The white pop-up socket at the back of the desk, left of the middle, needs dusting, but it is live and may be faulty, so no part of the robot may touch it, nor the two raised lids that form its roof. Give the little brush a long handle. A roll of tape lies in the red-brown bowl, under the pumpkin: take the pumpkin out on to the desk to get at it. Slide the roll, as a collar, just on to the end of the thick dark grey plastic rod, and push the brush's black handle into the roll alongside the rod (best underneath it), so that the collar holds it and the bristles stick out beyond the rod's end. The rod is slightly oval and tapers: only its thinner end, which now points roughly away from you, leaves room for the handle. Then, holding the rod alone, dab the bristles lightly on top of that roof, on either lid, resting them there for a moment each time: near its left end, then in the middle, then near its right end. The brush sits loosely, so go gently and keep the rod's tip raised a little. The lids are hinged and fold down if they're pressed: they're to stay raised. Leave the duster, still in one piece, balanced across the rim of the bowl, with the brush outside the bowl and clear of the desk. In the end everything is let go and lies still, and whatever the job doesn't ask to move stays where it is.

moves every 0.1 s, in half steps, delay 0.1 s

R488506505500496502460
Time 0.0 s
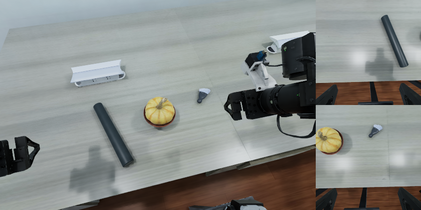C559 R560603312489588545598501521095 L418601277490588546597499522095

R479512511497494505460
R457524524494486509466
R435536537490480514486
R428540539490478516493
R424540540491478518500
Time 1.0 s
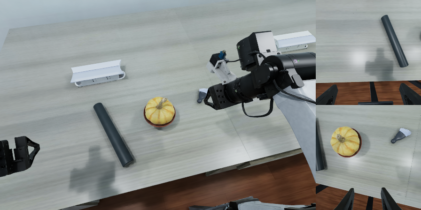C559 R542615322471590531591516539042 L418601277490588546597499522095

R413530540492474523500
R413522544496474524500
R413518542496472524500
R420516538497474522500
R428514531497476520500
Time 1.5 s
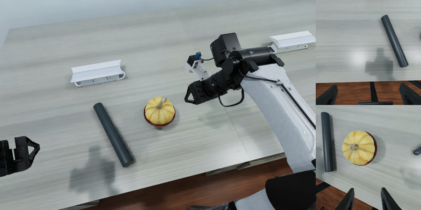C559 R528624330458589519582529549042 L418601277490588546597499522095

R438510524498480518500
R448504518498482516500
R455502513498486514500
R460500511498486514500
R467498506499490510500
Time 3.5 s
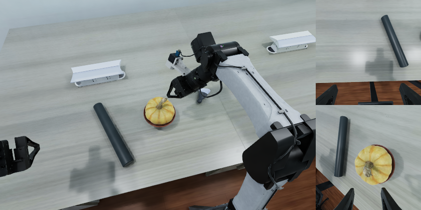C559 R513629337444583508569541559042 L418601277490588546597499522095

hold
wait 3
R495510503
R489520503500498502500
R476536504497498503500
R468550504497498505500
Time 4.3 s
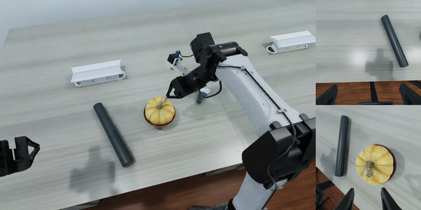C559 R513629337444582507569542560042 L418601277490588546597499522095

R468554504495500505500
R472548505497502505500
R477536509
R480528507
R482526508
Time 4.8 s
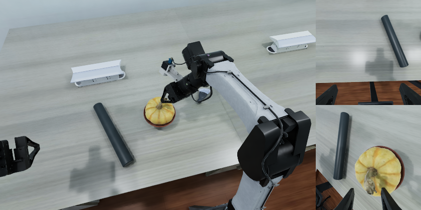C559 R507638337442581504566544560042 L418601277490588546597499522095

R484526506
R489524503
R491524504
R491524502
R491524502
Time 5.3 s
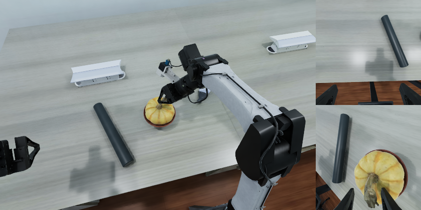C559 R505640338441581505566544561042 L418601277490588546597499522095

R494522500
R498518501
R500514500
R500514498
R500514498
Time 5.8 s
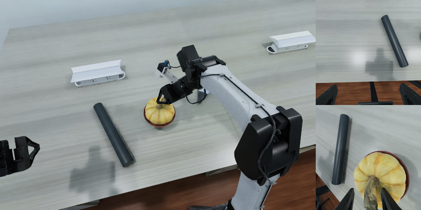C559 R504641338441580505566544561042 L418601277490588546597499522095

R500514498
R500510500
R500506500
hold
hold
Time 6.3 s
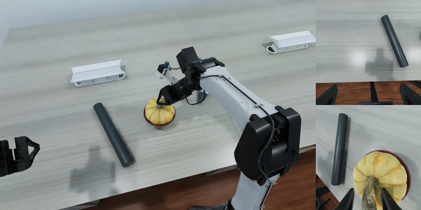C559 R504643338441581505567545559042 L418601277490588546597499522095

R502500500500500498460
R502498500500500498460
R502498500500500498479
R502498500500500500484
R502498500500500498483
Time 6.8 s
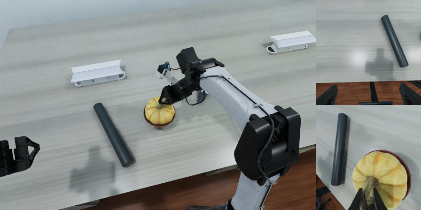C559 R504643338441581505567545559017 L418601277490588546597499522095

R502498500500500498483
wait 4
R502496500
R502494500
R502486500
R502476500
R500458502
R498438501
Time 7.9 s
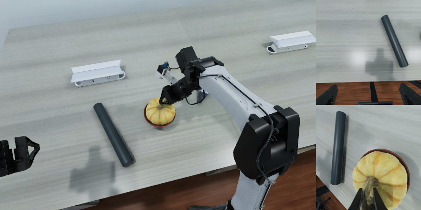C559 R504643338444583504569544558017 L418601277490588546597499522095

R494406500504498507490
R491382502505498512490
R505382503505502512490
R523396500503506511490
R552436497499514510490
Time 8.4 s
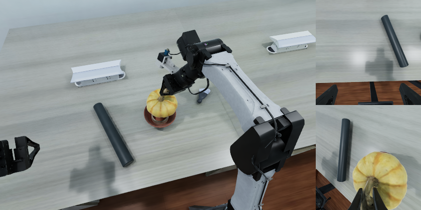C559 R505628339445583506570541558017 L418601277490588546597499522095

R574462500498522510490
R585470505501526511490
R585460505509526513490
R580446508517526515490
R577442513521526516490
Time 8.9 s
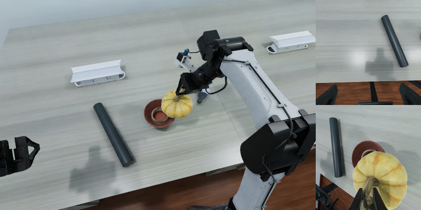C559 R522630339449586507579543544017 L417601277490588546597499522095

R546444514521518514490
R547450516519518513490
R555456518519520513490
R568458515517522513490
R556454514519520513490
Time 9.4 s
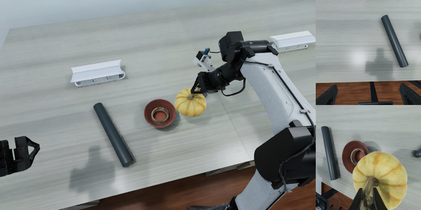C559 R536630341451586515584543532017 L417601277490588546597499522095

R558452517522520512490
R560452515522520512490
R568454515520522511490
R550454515520518511490
R554458516522518510490
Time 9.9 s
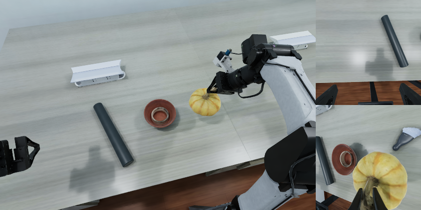C559 R552631343454586523588543518017 L417601277490588546597499522095

R556460516522518510490
R566460517523522508490
R551456517523518508490
R553468520523516508490
R553480520523514508490
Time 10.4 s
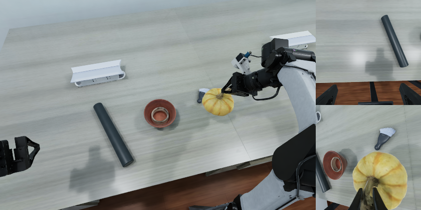C559 R566633344458586530590543506017 L417601277490588546597499522095

R559492519521514507490
R565502521521514507490
R566510525523512506490
R563520528523510506490
R540512529521504505490
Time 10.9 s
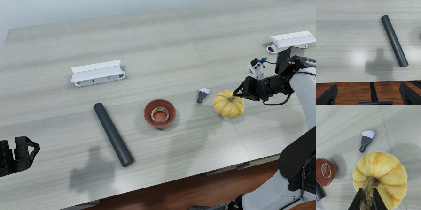C559 R579638344462585535591542495017 L417601277490588546597499522095

R538518530521502505490
R535518532521502505490
R536520530521502505490
R528510528519502507490
R518506525521500505490
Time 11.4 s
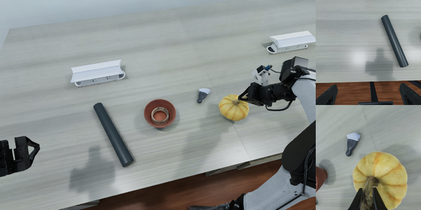C559 R588648345464586537590542490017 L417601277490588546597499522095

R506502524521498505490
R500502523521496505490
R500498523519496507490
R502496523521496507490
R503494521521498507490
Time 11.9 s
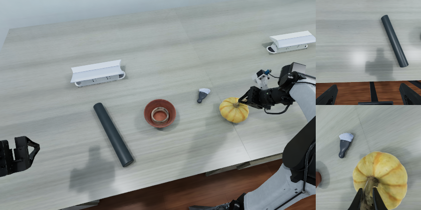C559 R590653346465586538590541489017 L417601277490588546597499522095

R499494520519498507490
R497492520519496507490
R495496519517496504490
R497496520517496504490
R498496518517496504490
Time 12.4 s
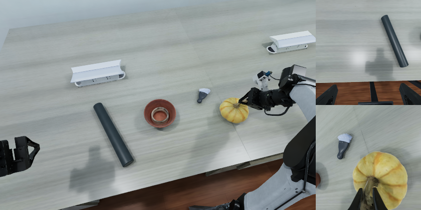C559 R591654346464585540590543489017 L417601277490588546597499522095

R498496518516496504490
R498496518516496502490
R498496518516496502490
R498496518516496502490
R498496516514496502490
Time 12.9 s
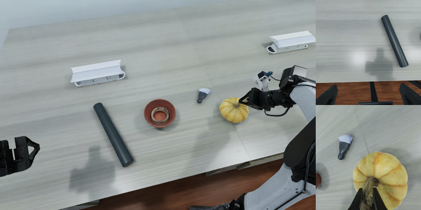C559 R591654346464584541589544490017 L417601277490588546597499522095

R498496516512496501490
R499496512510498501490
R499496510506498500490
R499494506
R499494504
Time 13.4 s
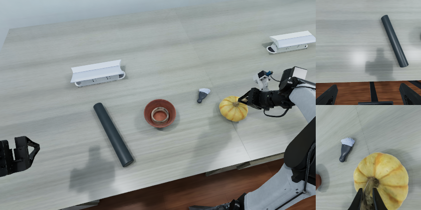C559 R591655348462581545589545493017 L417601277490588546597499522095

R500494502
R498494500
R498494500
R498494500
R498494500
R498494500
R498494500
R500496500
R500496500
R500496500
R502496500
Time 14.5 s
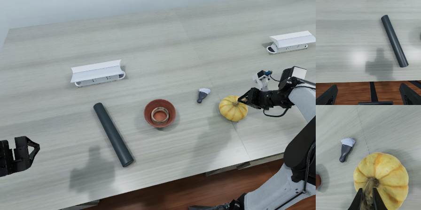C559 R591655348462581545589545494017 L417601277490588546597499522095

R501496502
R503496503
R503496503
R503496503502502500528 L506512510502498500484
R503498503502502500528 L514524520502496500484
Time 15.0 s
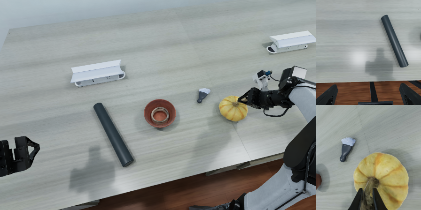C559 R590654348462581544589545494019 L417601277490588546597499522091

R504492499502502500523 L522542536504492501491
R505496489 L529548549507488504500
R506494483 L527548556513484505500
R510480476 L524546562515480506500
R512466470 L521544565517478506500
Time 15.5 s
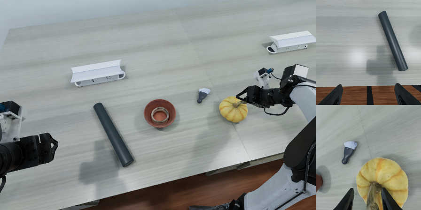C559 R591652350462580547589545496043 L424613283490590543597499524079

R515458465 L522544568519478507500
R510468468 L510526550515482506500
R497474464494498500526 L509530552515482506500
R485478461491498502526 L512536557513480505500
R481474460491498502514 L525556564511482505500
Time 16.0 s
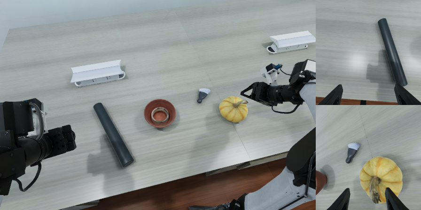C559 R593645348462579548589545495062 L429621292484586548595500532079

R484476465492500500500 L518546552509484504500
R467480469494500500500 L515544553511482505500
R446488470492500500500 L517540556513482505500
R426494467492500500500 L525552562513482505500
R438508468489502501500 L516546550509484504500
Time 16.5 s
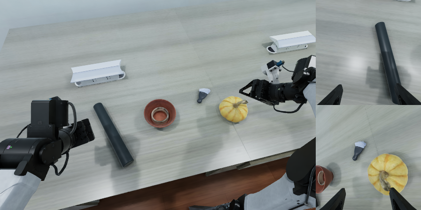C559 R587638345462579549589545498069 L435632302479584549592501538079

R445512472490506499500 L516546550511482505500
R446516476488508497500 L517544554513482505500
R430516474488508497500 L526554560513482507500
R450514479491508496500 L518544544509486506500
R454514480491508496500 L516542543509484506500
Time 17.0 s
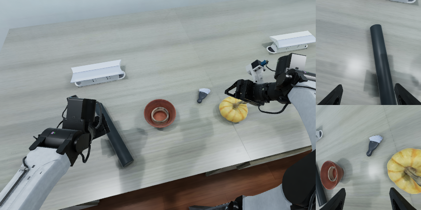C559 R571635342459578546588547500069 L441643311474582550590501545079

R452516479491508494500 L517542548511484505500
R438520476492506492500 L525552556511482505500
R424524474493498488523 L522548551511484505500
R427526477494494482523 L517528546513486505500
R445532482493494480513 L508502541516488504500
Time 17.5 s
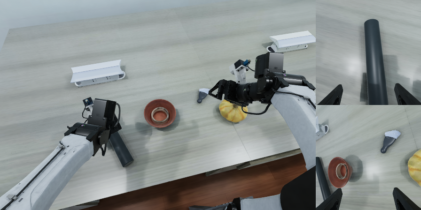C559 R556633340458579545589545503085 L445656318469582549586503551079

R447540480494490476500 L504488532514492503500
R447544480495486472500 L500486523509494504500
R455544480495486472500 L500488515507496504500
R453544482495484470500 L501492513505496503500
R453548484496482468500 L501494511503498503500
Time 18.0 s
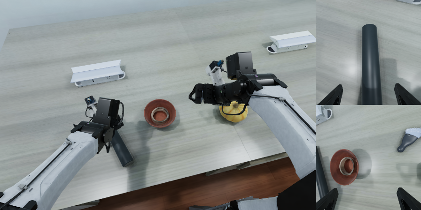C559 R540635337461583540592536516091 L446656321467579551584501554079

R462546488495484470500 L502494509
R457548489496482468500 L500494506
R454546493498480467500 L501496504
R457542491498480468500
R453544490496478466500
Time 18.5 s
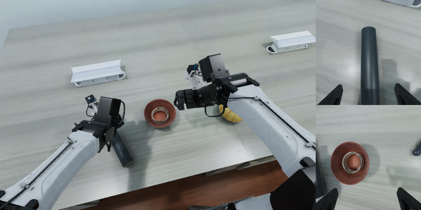C559 R527639335465587535592525529091 L446655322466578552584501554079

R457544489496480466500
R462544488496480466500
R469544486496482468500
R482542489495486470500
R490538491497490470500
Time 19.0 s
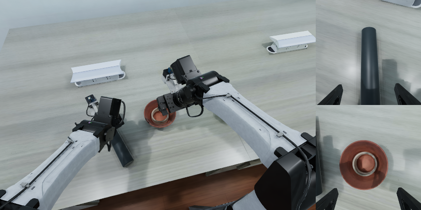C559 R511642333470590530588514546091 L446655323465578552584501554079

R494538492497492472500
R500536492496492476500
R506534493495496478500
R510534492495496478500
R508534492497496479500
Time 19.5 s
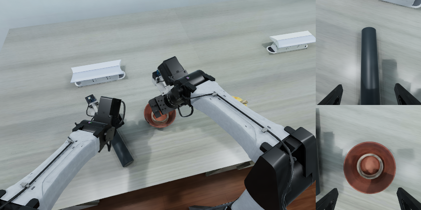C559 R506643333474592529585508552091 L446655323465578552584501554079

R504534493497494479500
R504534493495496480500
R509532496497498481500
R516532496496500483500
R522532495496500483500
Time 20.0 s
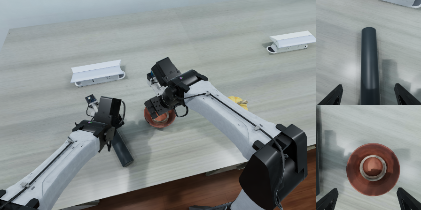C559 R503644332475593528583505555091 L446655323465578552584501554079

R522532495496500484500
R522532495496500484500
R522530495496502484500
R520528495495502486500
R516522494494502490500
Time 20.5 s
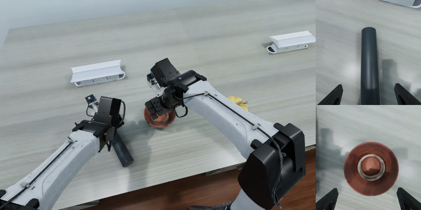C559 R504645332478593528583503556091 L446655323465578552584501554079

R510514492496500493500
R506510493
R503506497
R501506496
R499504498
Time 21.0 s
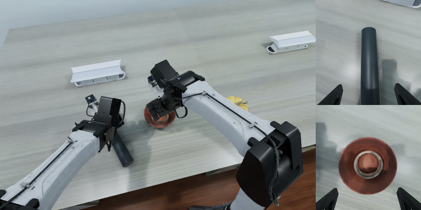C559 R506647332483595527583500555091 L446655323465578552584501554079

hold
hold
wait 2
R497510505498500500500 L497514503
R493520511493500496500 L496528509
R486544521485502492500 L492558515500498500500
